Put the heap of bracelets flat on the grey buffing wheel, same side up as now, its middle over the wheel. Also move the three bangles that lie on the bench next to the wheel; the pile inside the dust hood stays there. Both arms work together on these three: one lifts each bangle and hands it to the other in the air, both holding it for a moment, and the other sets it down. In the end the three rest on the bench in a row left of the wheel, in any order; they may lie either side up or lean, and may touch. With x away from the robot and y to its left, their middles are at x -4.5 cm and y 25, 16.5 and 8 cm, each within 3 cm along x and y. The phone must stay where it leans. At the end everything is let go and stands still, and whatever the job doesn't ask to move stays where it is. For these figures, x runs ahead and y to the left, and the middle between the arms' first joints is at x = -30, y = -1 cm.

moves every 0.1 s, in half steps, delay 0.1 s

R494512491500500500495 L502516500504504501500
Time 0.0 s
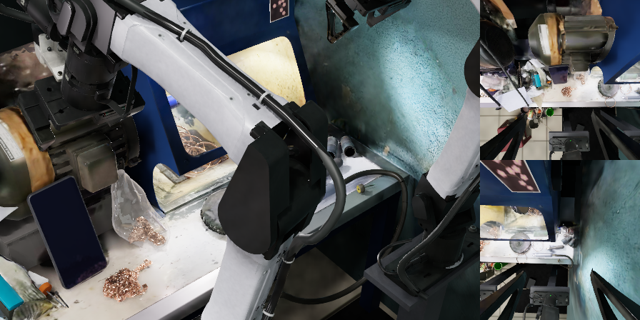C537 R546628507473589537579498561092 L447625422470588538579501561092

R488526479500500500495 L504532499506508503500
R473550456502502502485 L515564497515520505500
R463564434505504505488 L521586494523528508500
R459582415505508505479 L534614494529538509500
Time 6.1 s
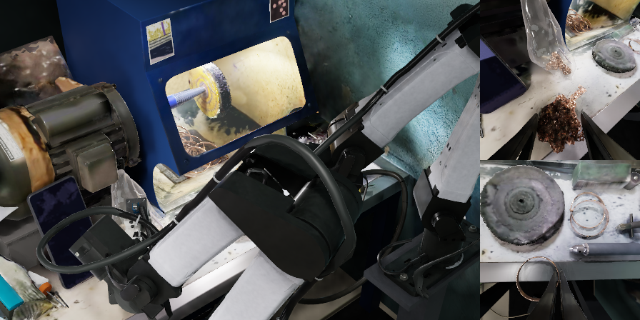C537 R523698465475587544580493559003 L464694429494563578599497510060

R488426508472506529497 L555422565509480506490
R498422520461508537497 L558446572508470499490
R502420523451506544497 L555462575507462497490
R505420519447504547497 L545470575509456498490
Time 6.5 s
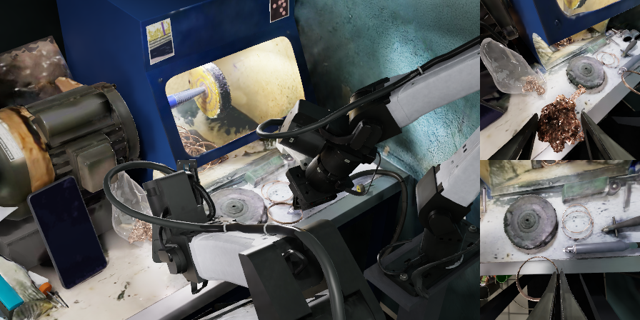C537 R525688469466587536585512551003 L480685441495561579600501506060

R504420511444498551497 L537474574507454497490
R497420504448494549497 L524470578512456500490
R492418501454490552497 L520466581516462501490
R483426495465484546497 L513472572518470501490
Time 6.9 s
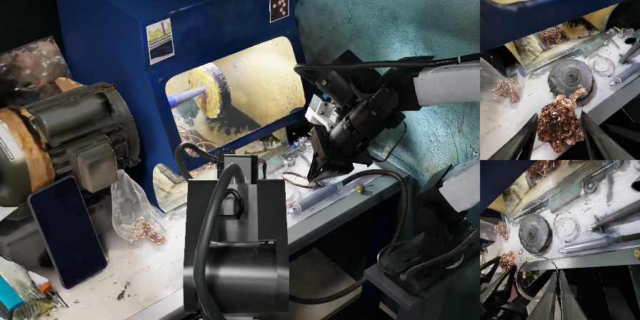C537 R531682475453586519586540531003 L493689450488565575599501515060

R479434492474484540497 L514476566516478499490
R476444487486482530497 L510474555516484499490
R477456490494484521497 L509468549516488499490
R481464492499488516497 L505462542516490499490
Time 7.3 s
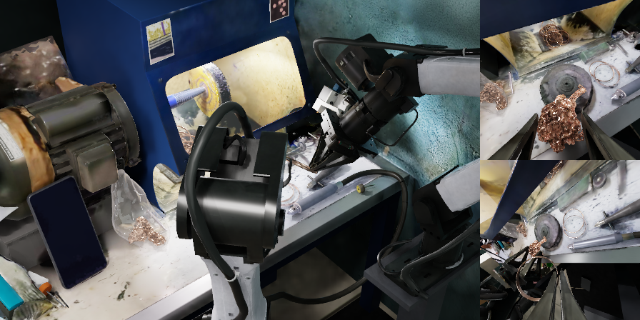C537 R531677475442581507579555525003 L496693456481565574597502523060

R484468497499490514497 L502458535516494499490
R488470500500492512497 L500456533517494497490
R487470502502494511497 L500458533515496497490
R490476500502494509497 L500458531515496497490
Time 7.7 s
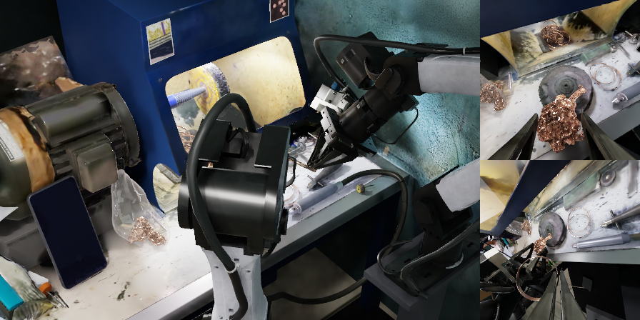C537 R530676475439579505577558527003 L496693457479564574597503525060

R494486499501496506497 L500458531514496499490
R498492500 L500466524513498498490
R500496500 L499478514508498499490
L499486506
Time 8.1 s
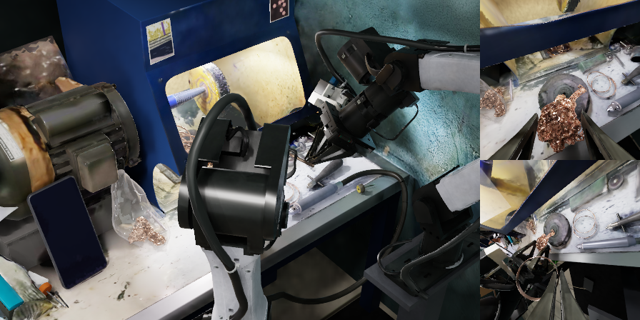C537 R529673474436577504574561529003 L497689460479561576597501526060

L499490504
L500492502
L500496502
hold
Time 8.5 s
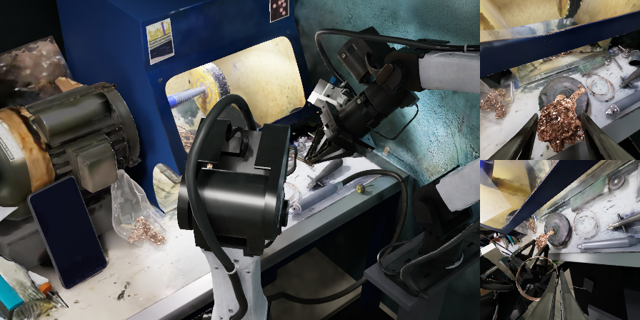C537 R529673474436577503574561529003 L497688461479560577596500527060

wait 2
L500506502
L499512506
L500528510
L498550510
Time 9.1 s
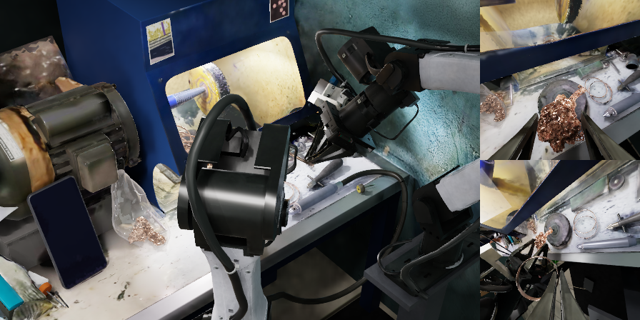C537 R529673474436577504574561529003 L497687462479557579596499527060

L497558504492500501490
L496558497491502502490
L495552493492502501490
L494554487487502502490
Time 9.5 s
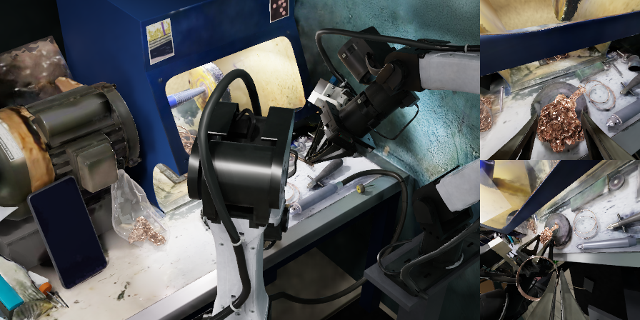C537 R529673474436577504574561529003 L497691466479555581596498527060

L493552480487502502490
L495546481487502502490
L494542479487502502490
L494540477487502502490
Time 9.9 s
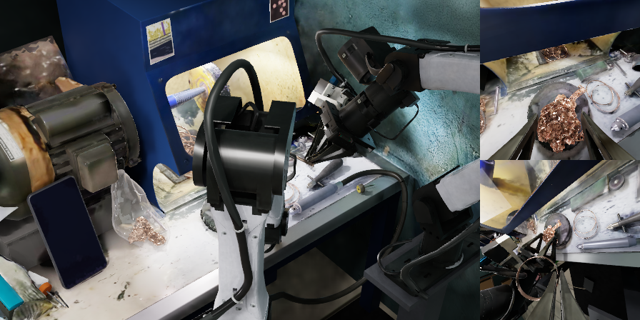C537 R529673474436577504574561529003 L497694467479556580596498527060

L496534477489502502518
L496534477487504502518
L496536477487504502516
L497536475487504502500
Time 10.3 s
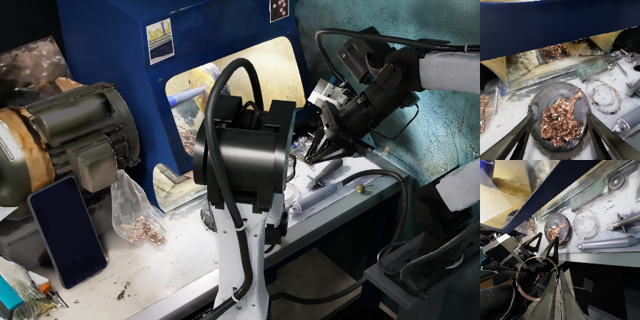C537 R529673474436577504574561529003 L497694467478555580596498527076

L498534475487504502500
L499524484492504501500
L501508492
L501500494
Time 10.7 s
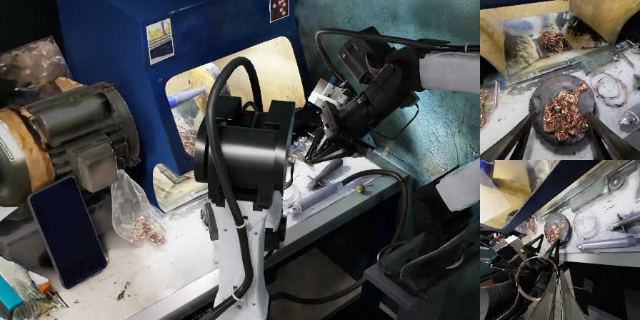C537 R529673475436577504574561529003 L496698465479559578596499526077

L503484496
L503474494
L503450492
L504436491508500499500
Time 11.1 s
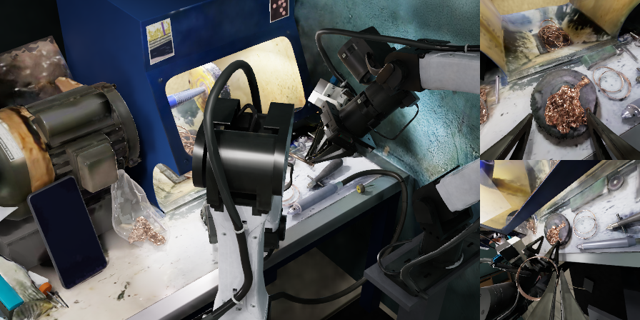C537 R529673475436577504574561529003 L496698462479562576597501526077

L501422482509498494500
L497416471510496488500
R489498492495502503497 L492408464517494473490
R480496486488502508497 L489406461522490457490
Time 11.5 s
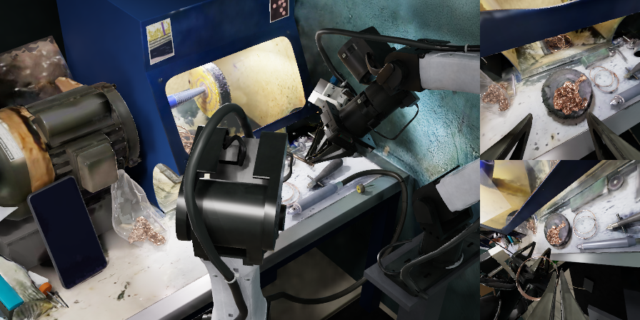C537 R529673475436577504574561528003 L495689456480563575597500526075

R457490468476506520497 L486412455521488439484
R436488448462508530497 L491420450522488427489
R421494420444510536497 L497416453523490421484
R420504404428512536497 L504408458527492418489
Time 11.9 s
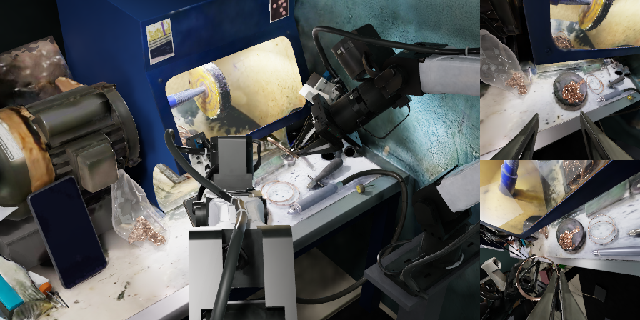C537 R520669473426567504565572524003 L489678445488562577589473536054

R419508398418514536497 L507398465530496416485
R423510400413514533497 L510386467534498417490
R434520408414514523497 L519392477533500419489
R444532420416514513497 L527396487535502421493
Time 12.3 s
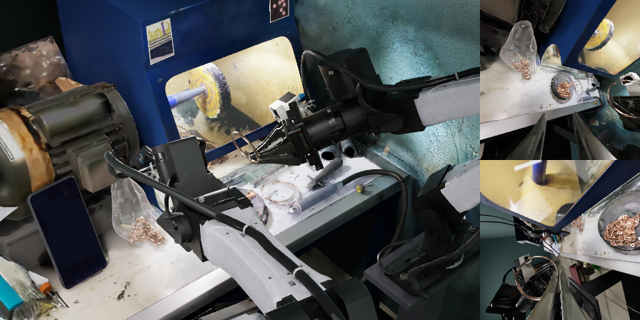C537 R502663459408538490538592501003 L485668436501557582565437542035

R461542446433514502497 L533408500533504421494
R476546467446514496497 L533416508531502420500
R493544484465512490497 L532424514527500418500
R504542491480508488497 L530430516526496417500
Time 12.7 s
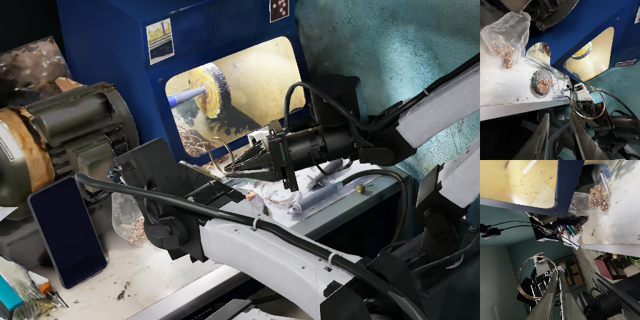C537 R493663450404524484528592473003 L486659436516541590535412534028

R509536494490504490497 L526444513519494418500
R510534492494502491497 L527464507511494417500
R510532490496500491497 L522478502505496430500
R508532487498498491497 L518482499502498443500
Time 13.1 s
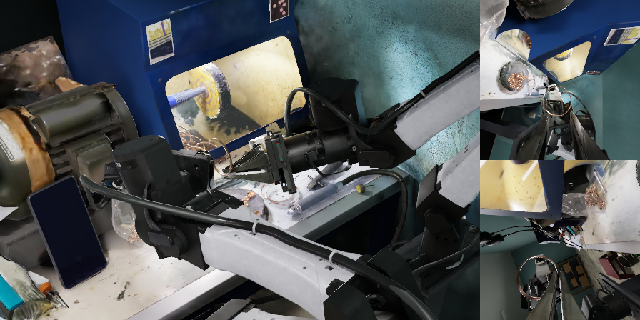C537 R493664450404525485529590467003 L488650439524522595503402522028

R508526491497498493497 L515490497499498461500
R505516495 L513492496498500475500
R503508496 L509494498499500486500
L509494498501502492500
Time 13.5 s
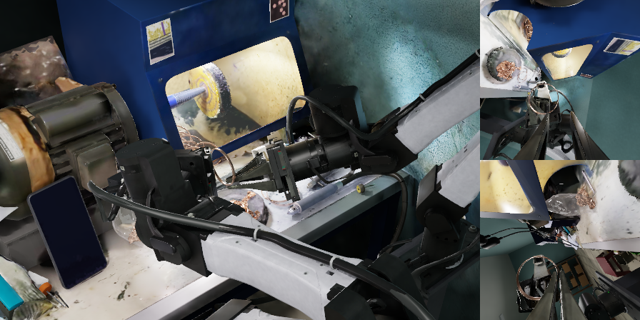C537 R495668449405528484532588466003 L490648439525518595485404522028

L509494498501502494500
L509496498
L506496499
L504498499
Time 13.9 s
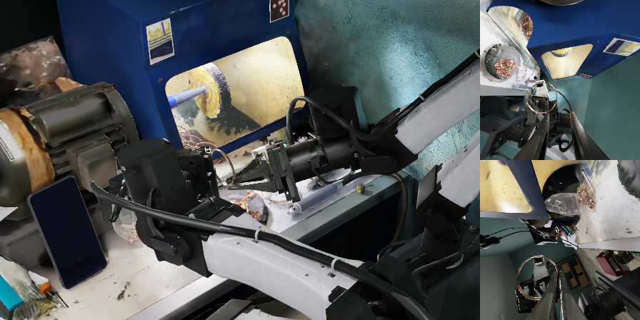C537 R495668448405528484532588466003 L490648439526517595482404522028

hold
hold
hold
hold
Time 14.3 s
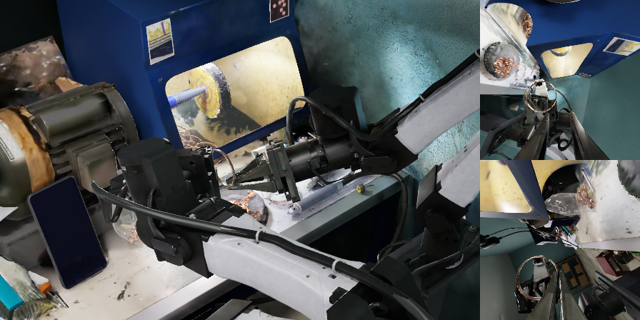C537 R495668448405528484532588466003 L491648439526517595482404522028

L502504509
L503506517
L506514532498496500500
L504524545494492499500
L498530546492488497500
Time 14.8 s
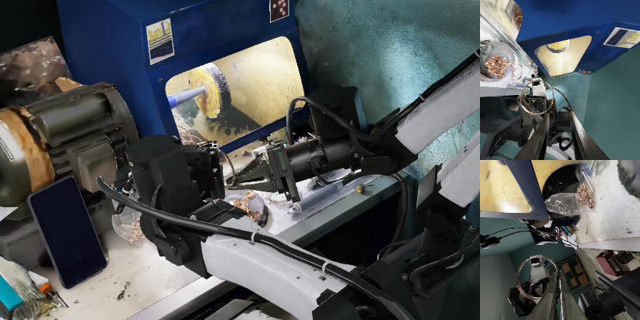C537 R495668448405528484532588466003 L493647442530514594485403519028

L490528543491484494500
L486524532491484496500
R499494494 L487522524491488496500
R498488491501494504497 L487520516492490497500
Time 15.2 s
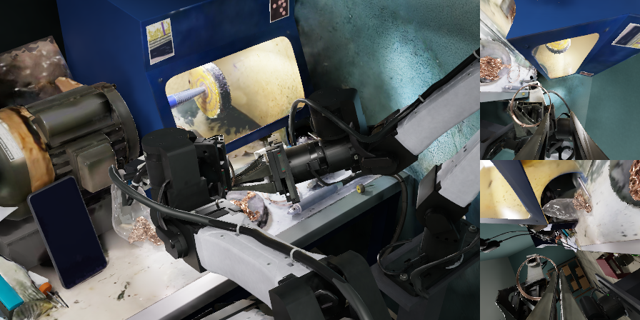C537 R495669450405530488532588464003 L495649447528514595484403519028

R498486489501494504497 L488520510492492497500
R498486489501494504497 L488520508492492497473
R498486489501494504497 L491520506492492499473
R497488493501494504497 L491512506494492499492
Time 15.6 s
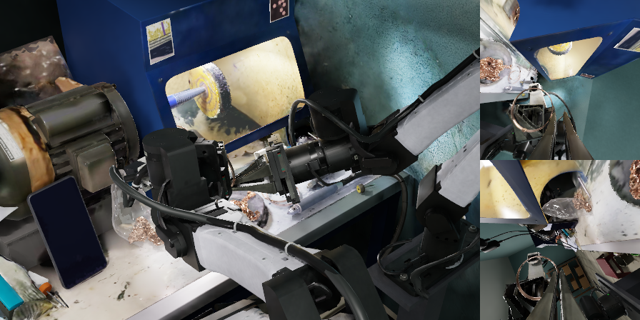C537 R495669449406529485533588465003 L494650448527515595483404520005

R497490508 L493504503
R495494513502506502497 L496502501
R495496515502508500497
R495496513502508500497
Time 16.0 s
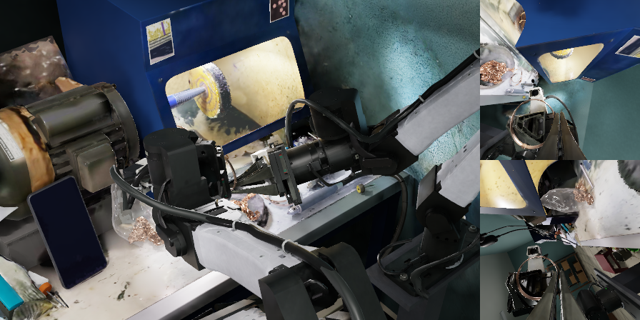C537 R495668447406528481533588466003 L493651449524517596482404521000

R495496513502506500497
R496496511502506500497
R496494509
R497494508
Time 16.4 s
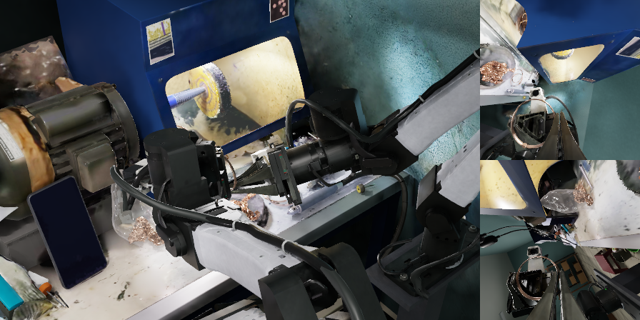C537 R495669447406529482533588466003 L493651449524517596482404522000

R497494506
R497494504
R497494504
R498494502
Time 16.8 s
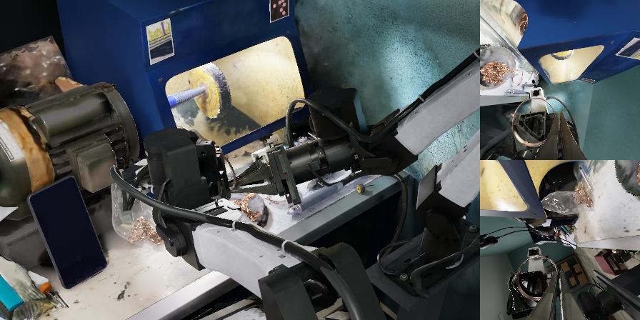C537 R495669448406529483533588466003 L493651449523517596482404522000

R498494502
R498494502
R500496500
hold
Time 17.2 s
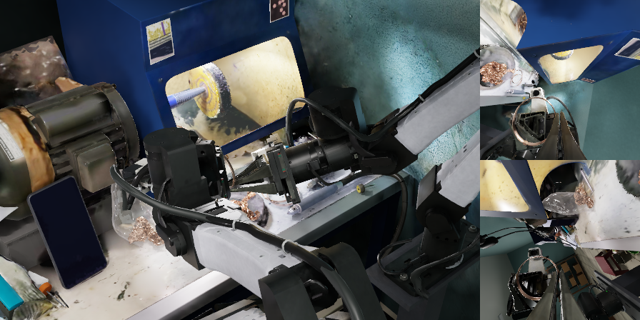C537 R495668448406529484533588466003 L493651449523517596482404521000

hold
L502500500500502500518
L502500500500502500518
R500496500 L502504498500502500513
R498494500 L502512498
R500494500 L502514498
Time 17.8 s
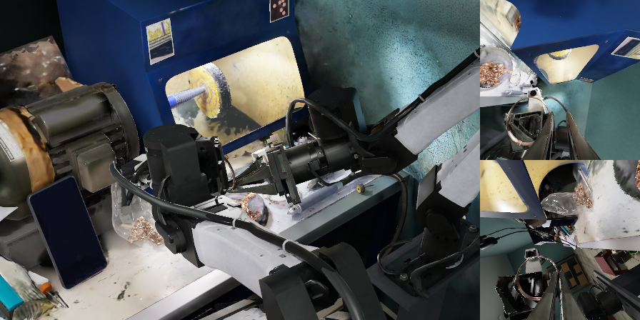C537 R495669448406530484534588466003 L493649449523516596483404520017

R500494500 L503514496
R500494500 L504514499
R500494500 L506514499
R500496500 L508514501
L508516501
L508518501496502497483
L506518501494502497483
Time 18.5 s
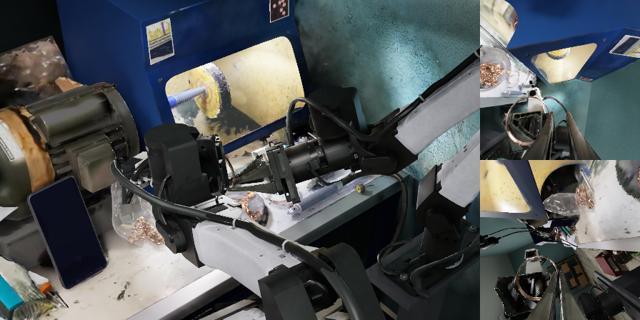C537 R495668448405528485532589466003 L493649450524515596483403519011

R501506496 L504514501
R501508496 L502512500
R501508496 L502512500
R501506496 L502512500
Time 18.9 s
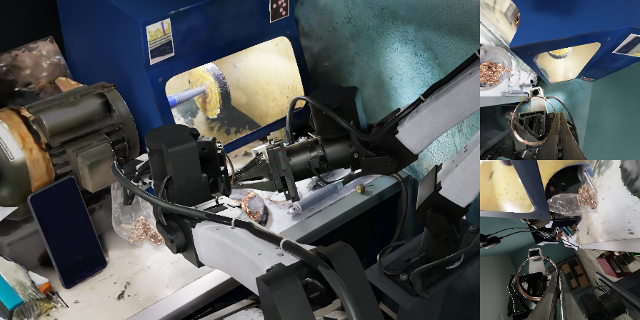C537 R494667449405528485531589466003 L493650450524516596483404520000

R501506496 L502510498
R501504496 L502508498
R501502496 L500506498
L500506498
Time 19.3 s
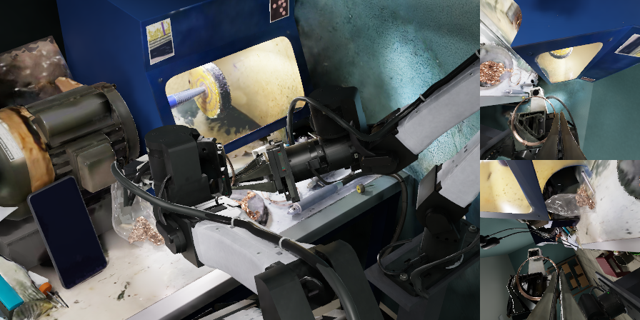C537 R495668448405528485532588466003 L493650450524516596483404521000

L500506498
L500504498
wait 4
L499502496
L499502492
L497498485
L494494479
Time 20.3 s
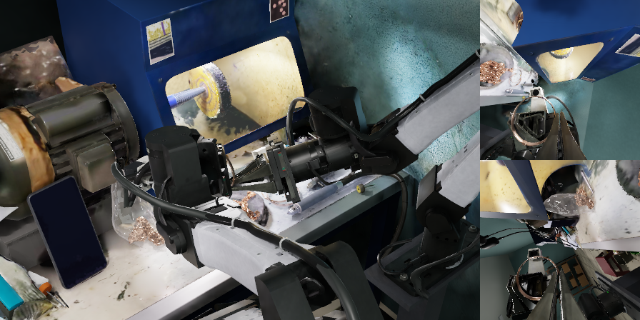C537 R495668448406529484533588466003 L494650449524517596482404521000

L496494479
R499500508 L495492483
R498500512502506500497 L494492489503500505524
R498500510502506500497 L495494493503500505524
